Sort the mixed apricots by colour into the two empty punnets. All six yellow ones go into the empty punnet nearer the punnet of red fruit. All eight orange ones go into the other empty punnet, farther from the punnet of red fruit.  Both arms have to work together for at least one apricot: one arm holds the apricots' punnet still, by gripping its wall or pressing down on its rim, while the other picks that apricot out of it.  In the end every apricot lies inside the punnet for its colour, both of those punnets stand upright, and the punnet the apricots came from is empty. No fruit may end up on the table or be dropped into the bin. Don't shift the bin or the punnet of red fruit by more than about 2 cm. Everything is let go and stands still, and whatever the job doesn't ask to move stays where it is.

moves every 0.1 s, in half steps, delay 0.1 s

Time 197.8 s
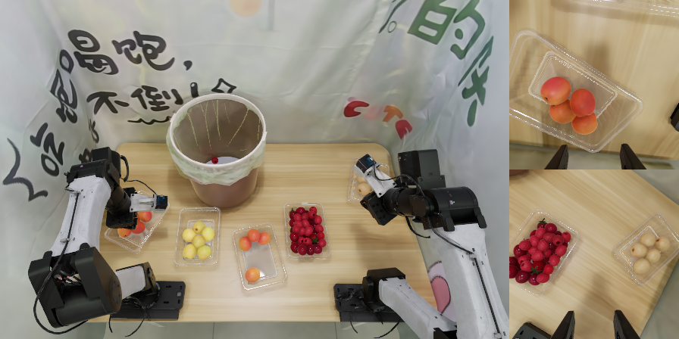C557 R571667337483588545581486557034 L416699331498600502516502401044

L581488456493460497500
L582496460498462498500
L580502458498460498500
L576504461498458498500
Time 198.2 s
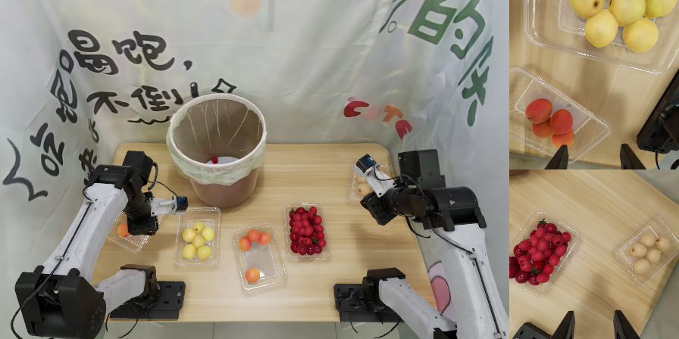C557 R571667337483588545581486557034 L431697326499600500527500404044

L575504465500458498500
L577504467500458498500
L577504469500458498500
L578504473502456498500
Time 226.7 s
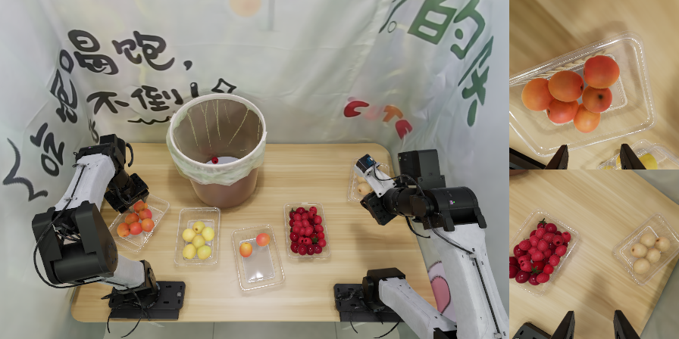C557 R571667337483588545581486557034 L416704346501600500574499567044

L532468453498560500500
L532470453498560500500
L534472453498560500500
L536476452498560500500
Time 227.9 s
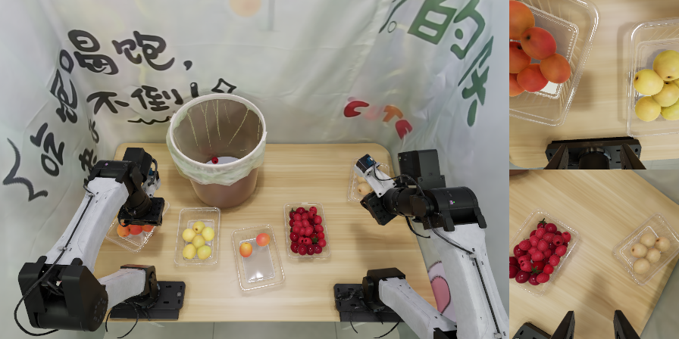C557 R571667337483588545581486557034 L432697328501600499599499489044

L537500470500556500500
L537500472502556500500
L537500472502554500500
L536498477502554500500
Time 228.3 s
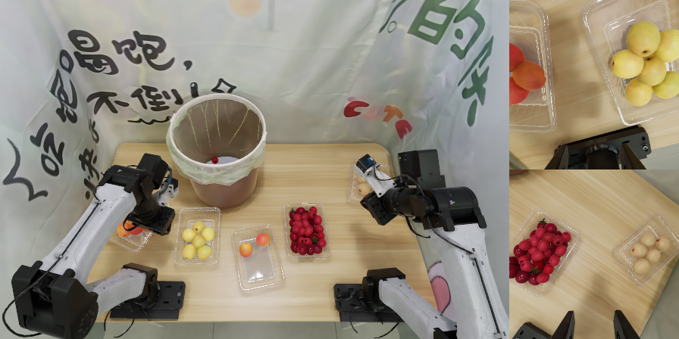C557 R571667337483588545581486557034 L438698324501600498592498461044

L537500479502554502500
L537500481502554502500
L537500483502554500500
L538500487502552500500
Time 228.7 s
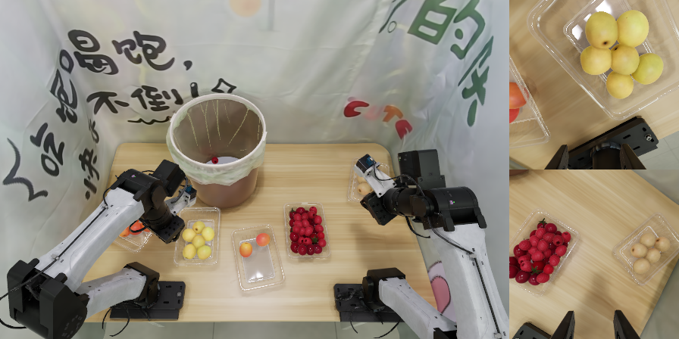C557 R571667337483588545581486557034 L444698321500600498578498437044

L539502490502554500500
L542502494504554499500
L544502498504554497500
L547500501504554497500
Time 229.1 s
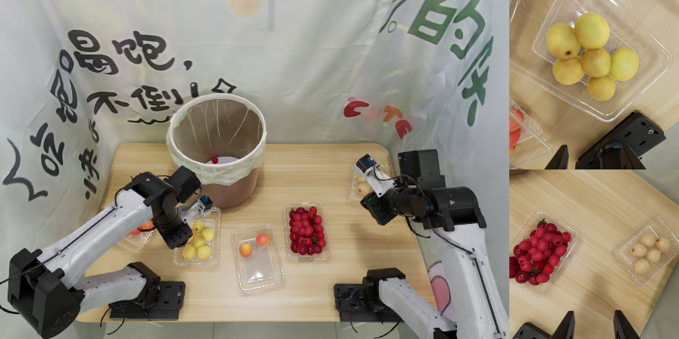C557 R571667337483588545581486557034 L449699318499600497558498419044

L548498505506554497500
L551494509505556495500
L553490512507556495500
L556490516507556493500
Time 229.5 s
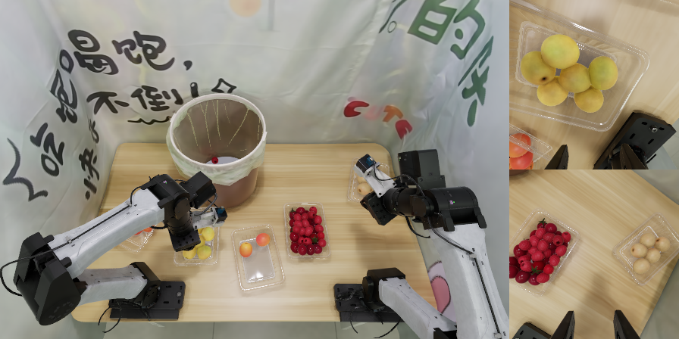C557 R571667337483588545581486557034 L455701317497600495535496406044

L558492515507556493500
L556492516507556493500
L558492515507558493500
L558490517507558493500
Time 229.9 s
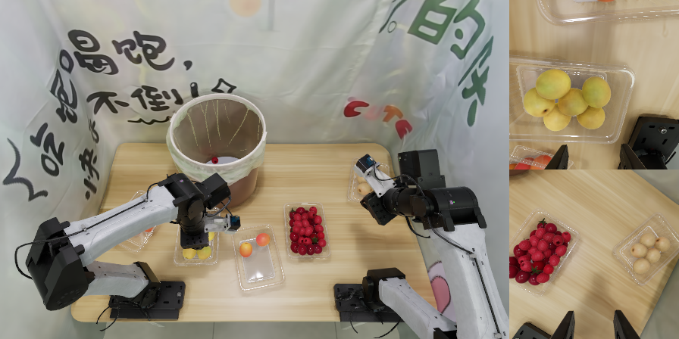C557 R571667337483588545581486557034 L462702319497600496509496400044

L561490519507560493500
L561490519507560493500
L561492519505560493500
L561492519505560495500
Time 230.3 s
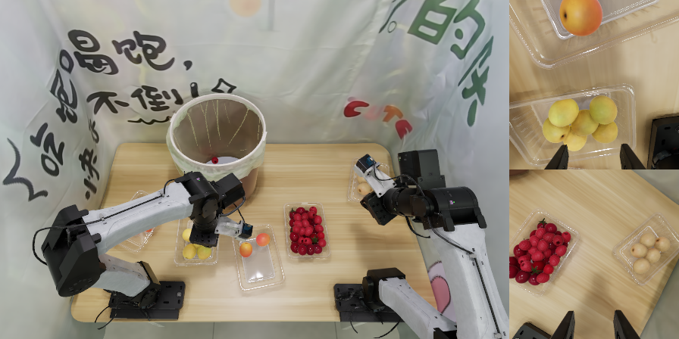C557 R571667337483588545581486557034 L469702321497600496481496402044

L561492521505560495500
L561492519505560493500
L561492519505560493500
L561492519505560493500
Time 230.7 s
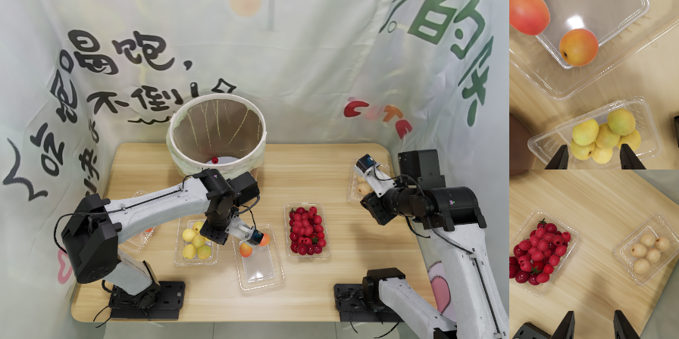C557 R571667337483588545581486557034 L477703324497600497456496411044

L563492518505562495500
L561492521503562495500
L559492519503560495500
L543492514503546495500
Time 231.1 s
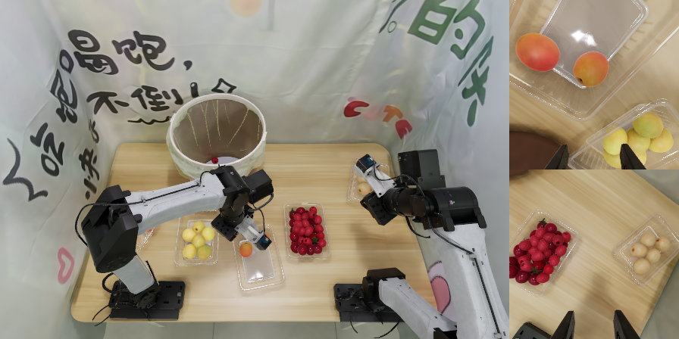C557 R571667337483588545581486557034 L486704328497600498433496426044

L538492509503542495500
L536492507503538495500
L538492509501536496500
L534492506502530498500
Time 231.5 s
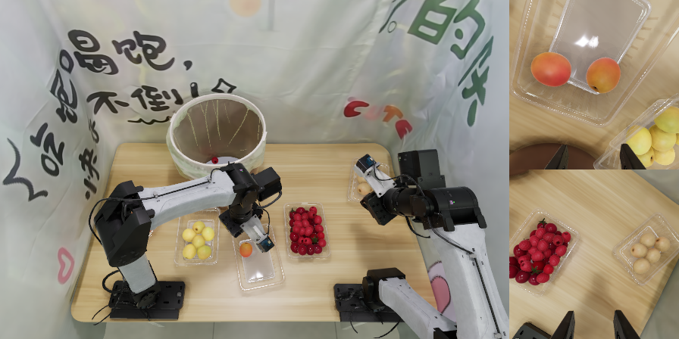C557 R571667337483588545581486557034 L490704330498600498420497440044

L531490502502524498500
L528490497502518498500
L527490495502514498500
L525492493502512498500
